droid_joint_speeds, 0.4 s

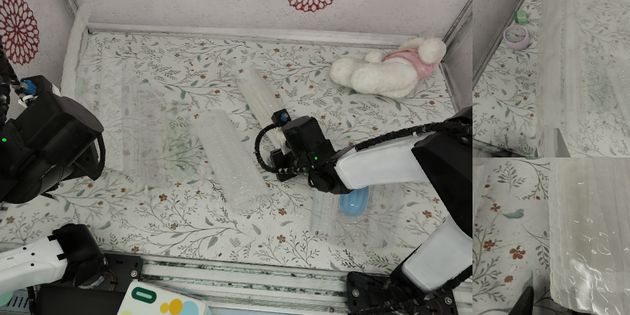R joints 40 99 36 13 7 9, 303 -72 22, 58 32 -75, 49 -87 1, 36. L joints -46 39 57 -84 -36 -57, 151 290 242, 67 17 -73, 30 -95 5, 5. Camera -121 3 692, 52 4 -85, 8 -100 0

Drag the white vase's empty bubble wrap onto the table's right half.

[0.00, 0.05, 0.03, 0.03, 0.01, 0.00, 0.62, 0.00, 0.00, 0.00, 0.00, 0.00, 0.00, 1.00]
